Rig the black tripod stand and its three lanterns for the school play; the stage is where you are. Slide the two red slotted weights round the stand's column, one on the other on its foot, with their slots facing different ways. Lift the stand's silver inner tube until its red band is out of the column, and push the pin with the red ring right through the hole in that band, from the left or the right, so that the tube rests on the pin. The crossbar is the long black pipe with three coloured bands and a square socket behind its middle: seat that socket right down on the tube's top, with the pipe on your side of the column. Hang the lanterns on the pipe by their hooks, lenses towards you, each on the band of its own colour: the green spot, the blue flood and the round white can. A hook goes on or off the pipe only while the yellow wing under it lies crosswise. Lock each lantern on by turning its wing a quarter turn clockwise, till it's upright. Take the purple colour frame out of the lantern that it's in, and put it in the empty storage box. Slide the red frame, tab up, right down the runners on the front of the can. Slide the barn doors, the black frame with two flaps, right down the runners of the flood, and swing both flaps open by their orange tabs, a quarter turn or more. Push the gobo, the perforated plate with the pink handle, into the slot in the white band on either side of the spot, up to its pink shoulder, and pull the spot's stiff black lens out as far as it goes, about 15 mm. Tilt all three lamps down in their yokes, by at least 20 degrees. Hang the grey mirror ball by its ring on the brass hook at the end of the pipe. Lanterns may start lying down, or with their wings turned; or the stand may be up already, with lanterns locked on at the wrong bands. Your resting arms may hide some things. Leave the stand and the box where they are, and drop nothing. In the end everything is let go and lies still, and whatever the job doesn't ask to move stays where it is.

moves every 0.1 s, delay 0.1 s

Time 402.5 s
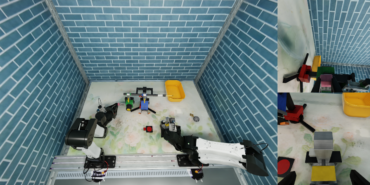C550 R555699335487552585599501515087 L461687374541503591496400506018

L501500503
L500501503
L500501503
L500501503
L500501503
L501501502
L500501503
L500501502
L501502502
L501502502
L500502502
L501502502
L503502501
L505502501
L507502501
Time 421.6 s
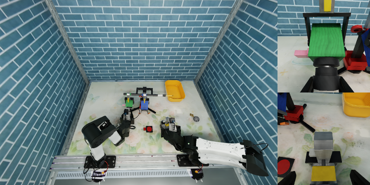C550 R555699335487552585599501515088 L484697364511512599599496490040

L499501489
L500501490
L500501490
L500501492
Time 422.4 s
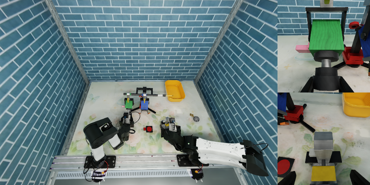C550 R555699335487552585599501515088 L484699359510511599599497490040

L501502496
L501502497
L501502497
L501502497
L501502497
L501502497
L501502497
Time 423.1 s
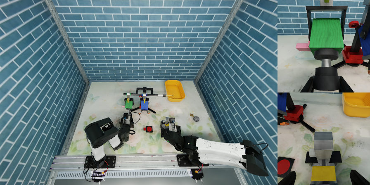C550 R555699335487552585599501515088 L484699358510511599599497490040

L500502498
L500502498
L500502499
L500502499
L500502499
L500502499
L500502499
L500502499
L500502499
L500502499
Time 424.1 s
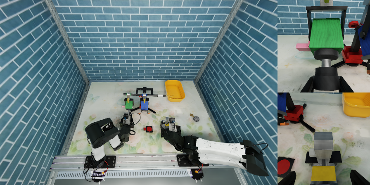C550 R555699335487552585599501515088 L484699358510511599599496491040

L499502499
L499502503
L500502506
L500501509
L501501510
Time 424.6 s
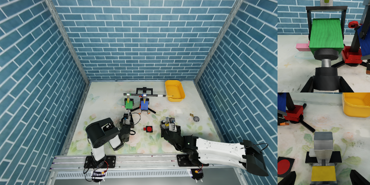C550 R555699335487552585599501515088 L484699358510510599599496491040

L501501511
L501501512
L501501514
L501501512
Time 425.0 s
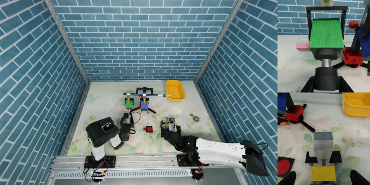C550 R555699335487552585599501515088 L484699360510510599599495490040

L501500510
L500500508
L500500508
L500500507
L500500507
L500500507
L500500507
L500500507
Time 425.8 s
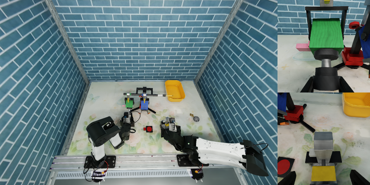C550 R555699335487552585599501515088 L485699361510511599599495490040

L500500506
L500500504
hold
hold
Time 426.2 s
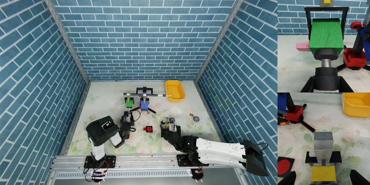C550 R555699335487552585599501515088 L484699362510511599599496491040

hold
L500500500500500500516
L500500500500500500516
L500500500500500500515
L501497500
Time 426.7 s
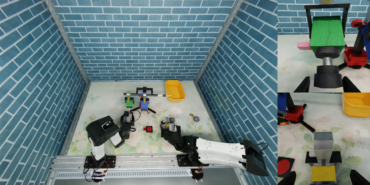C550 R555699335487552585599501515088 L484700362509512599600497491054

L501495500
L501495500
L500494494
L498492488
L497491479
L496488472502500497500
